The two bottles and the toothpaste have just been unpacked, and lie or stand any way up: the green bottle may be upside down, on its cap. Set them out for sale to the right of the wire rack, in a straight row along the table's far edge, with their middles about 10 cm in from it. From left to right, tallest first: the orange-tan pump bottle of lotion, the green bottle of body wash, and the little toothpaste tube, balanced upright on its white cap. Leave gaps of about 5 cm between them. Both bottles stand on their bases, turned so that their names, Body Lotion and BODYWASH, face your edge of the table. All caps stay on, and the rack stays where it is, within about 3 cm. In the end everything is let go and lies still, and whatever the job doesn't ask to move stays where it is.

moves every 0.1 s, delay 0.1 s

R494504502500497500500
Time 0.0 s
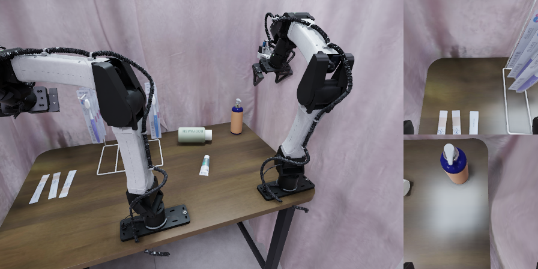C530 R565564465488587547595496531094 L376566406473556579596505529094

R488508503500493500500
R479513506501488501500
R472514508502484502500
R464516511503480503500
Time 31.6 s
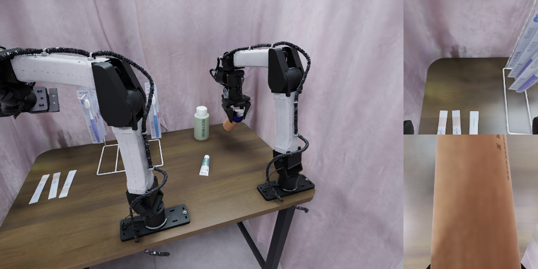C530 R539603461513599493593490534056 L376566406473556579596505529094

R471495488491526514490
R471494489490526514490
R471493490489526515490
R471492491488526514490
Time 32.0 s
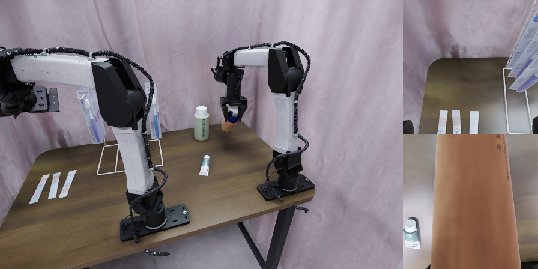C530 R533603458502599487599500510056 L376566406473556579596505529094

R472492491487526514490
R471491492486525514490
R471491492484525514490
R471491494483525514490
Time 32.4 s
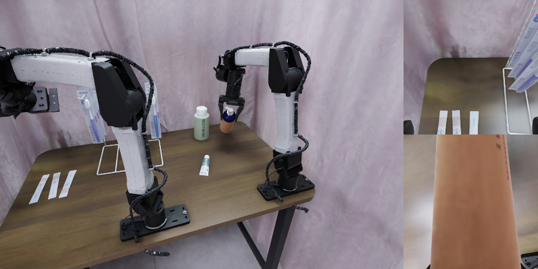C530 R529601456488597480598508485056 L376566406473556579596505529094

R471491495482524514490
R472491495480524514490
R472492496479523514490
R472493497478522514490
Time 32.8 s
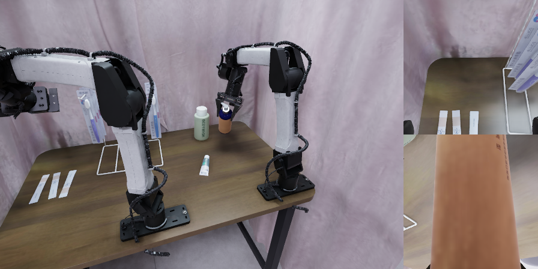C530 R524599455474593475591514460056 L376566406473556579596505529094

R471493498477522514490
R471492499477521514490
R471491501477520514490
R472491503478519515490
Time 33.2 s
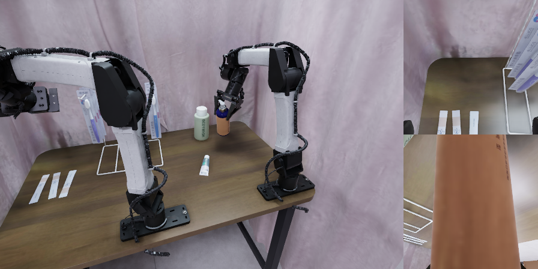C530 R521597454462587469579513440056 L376566406473556579596505529094

R472491504479518515490
R473491504480517515490
R473492506481516515490
R473493507482514515490
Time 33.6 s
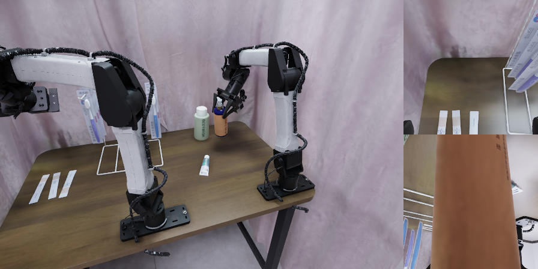C530 R517595455451580465566508425056 L376566406473556579596505529094

R474495508483513515490
R475497507484512514490
R476498507485511514490
R479504505486508513490
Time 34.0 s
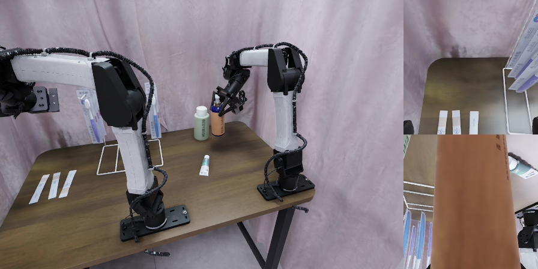C530 R514594457442574465555504417056 L376566406473556579596505529094

R482508503487506512490
R483510503489504512490
R483510503490503511490
R484510503491502511490
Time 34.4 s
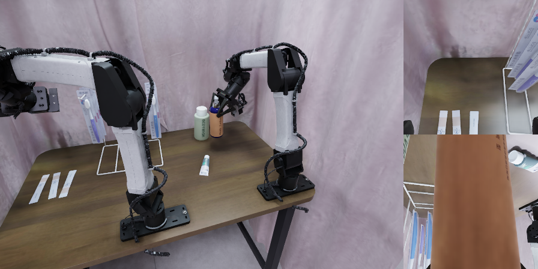C530 R513595457439571465550501414056 L376566406473556579596505529094

R484510502492501511490
R485509501492501511490
R485506500492501511490
R485503500492501510490
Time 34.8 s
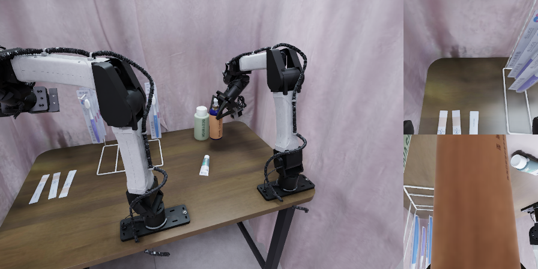C530 R513598458438571465550501413056 L376566406473556579596505529094

R486502500492501510490
R486501500492501510490
R486501500492501510490
R486501499492501510490
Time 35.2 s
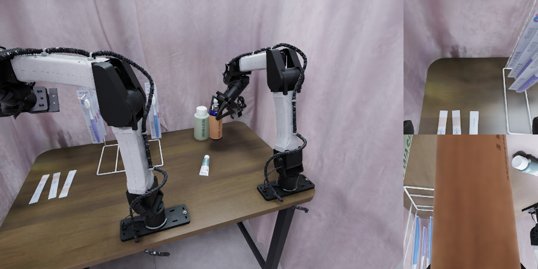C530 R512598458438570466549501413056 L376566406473556579596505529094

R486501499492500510490
R486501499492500510490
R486501499492500510490
R486501499492500510490
R486501499492500510490
R486501499492500510490
R487499499494500510490
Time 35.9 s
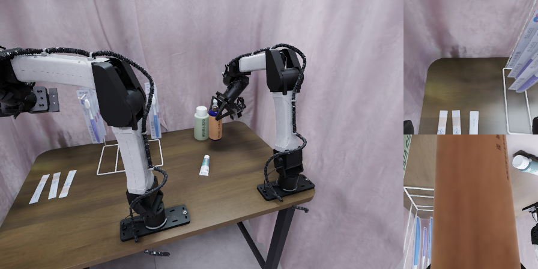C530 R512599458437569464549500413056 L376566406473556579596505529094

R489495498496500509490
R492492497497500508490
R493492497497500507490
R494493497497500507490
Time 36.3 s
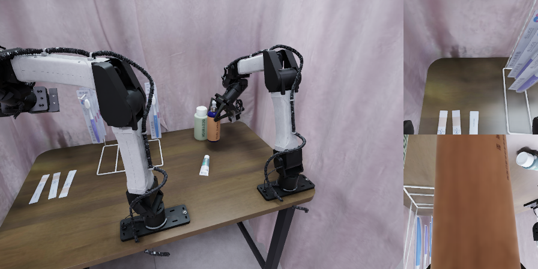C530 R510601459435567463549499413056 L376566406473556579596505529094

R494493497498500506490
R494494497498500506490
R494494497498500506490
R495494497498500506490
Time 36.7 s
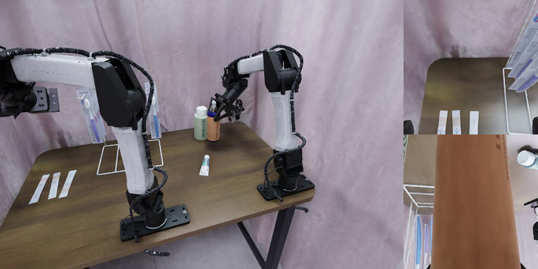C530 R510600459435566463549499413056 L376566406473556579596505529094

R495493497498500506490
R494493497498500506490
R494493497498500506490
R495493497498500506490
R495493497497500506490
R495493496497500506490
R495496496498500505490
R495499496498500504490
R495500496498500504490
R495500497499499503490
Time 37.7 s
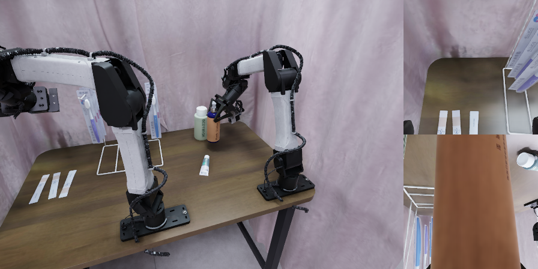C530 R510602458435566463549499413056 L376566406473556579596505529094

R496502497
R496502497499499502490
R497505497
R497506497
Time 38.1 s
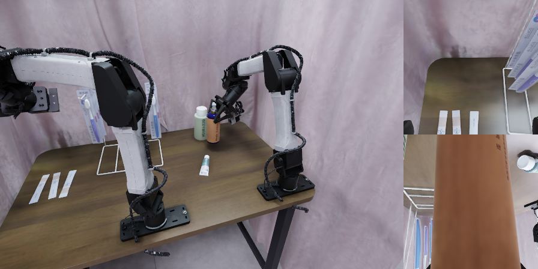C530 R510602458435566463549499413056 L376566406473556579596505529094

R497505498
R497506498
R497506499
R497505498
